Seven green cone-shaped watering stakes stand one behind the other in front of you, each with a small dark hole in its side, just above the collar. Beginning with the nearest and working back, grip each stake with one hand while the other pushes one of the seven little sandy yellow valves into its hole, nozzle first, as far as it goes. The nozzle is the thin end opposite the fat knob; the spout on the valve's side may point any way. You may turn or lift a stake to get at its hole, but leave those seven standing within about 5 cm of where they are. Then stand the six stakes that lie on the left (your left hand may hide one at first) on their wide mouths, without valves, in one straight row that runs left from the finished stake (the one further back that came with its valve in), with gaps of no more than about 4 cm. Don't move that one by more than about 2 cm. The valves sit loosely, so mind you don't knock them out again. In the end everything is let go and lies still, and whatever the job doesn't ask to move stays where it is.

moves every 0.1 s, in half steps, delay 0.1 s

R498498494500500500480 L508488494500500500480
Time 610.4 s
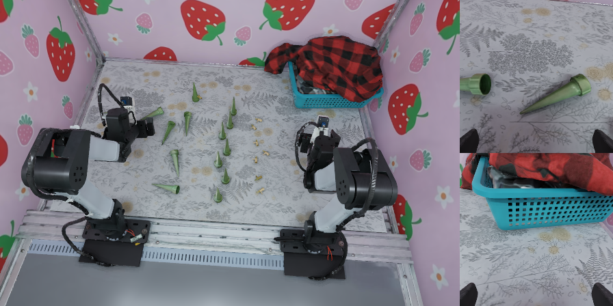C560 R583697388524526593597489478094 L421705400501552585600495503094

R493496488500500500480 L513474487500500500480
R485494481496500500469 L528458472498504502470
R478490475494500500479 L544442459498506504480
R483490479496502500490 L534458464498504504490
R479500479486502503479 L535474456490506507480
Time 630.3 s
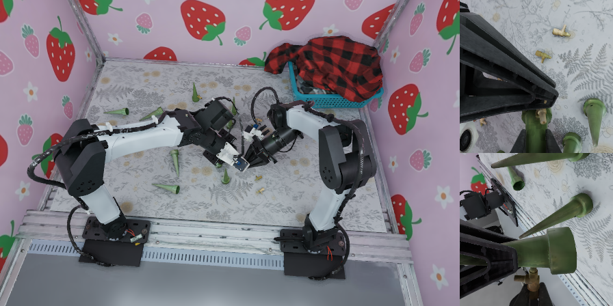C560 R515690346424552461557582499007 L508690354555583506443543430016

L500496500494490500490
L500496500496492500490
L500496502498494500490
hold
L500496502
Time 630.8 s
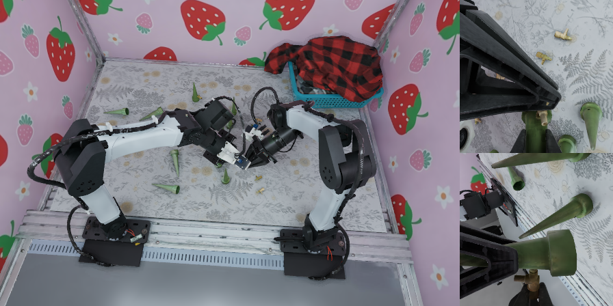C560 R515690346424552461557582500007 L508689354555583505445541427016

L500496502
L500496502
L500496502
L500498502
L500498502
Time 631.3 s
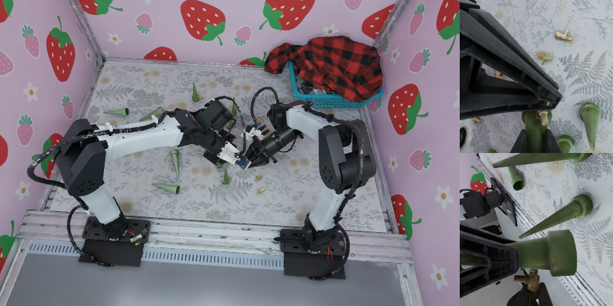C560 R515690346424552461557582501007 L508690354555583505446540426016

L500498502
R500502504498494500493 L500496502
R498504508496486500493 L500496502
R497504510492482502493
R496504506492480502493
R498502502494482502493 L504496496
R500502500498486502493 L506496494
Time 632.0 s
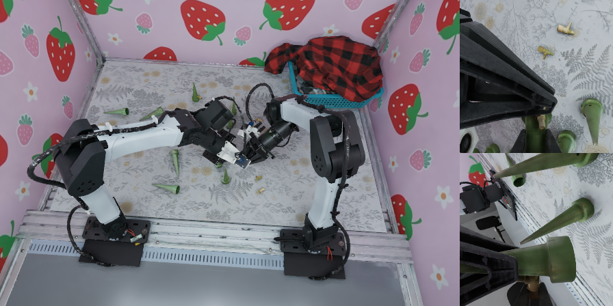C560 R514691348427550453556583502007 L507690355553584508446541426016

R500502500500490502493 L506494494
L508494494498504496490
R502500496 L506494494
R504500494 L506494496
R504500494 L506496496
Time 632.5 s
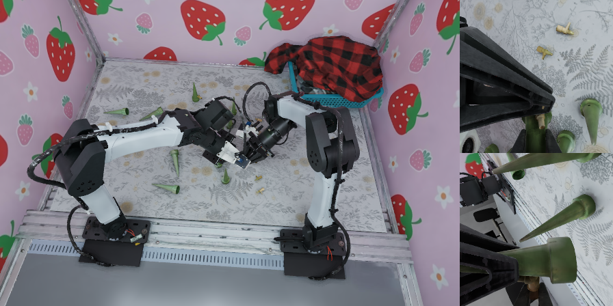C560 R514691348430549448555583504007 L507690355553584507446540426016

R504500496 L506496498
L504496500
L504496500
L504496500
L504496502
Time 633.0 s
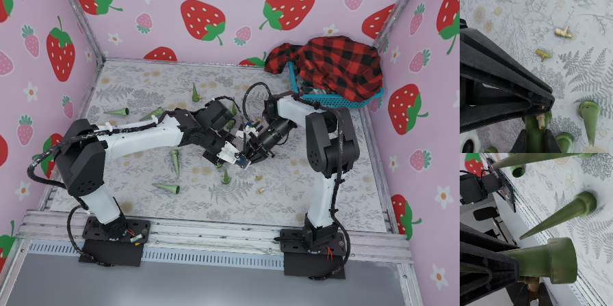C560 R514691347430549448555583504007 L508690354554584506446540426016

L502498502
L502498502
L504498502
L502498504
L502498504
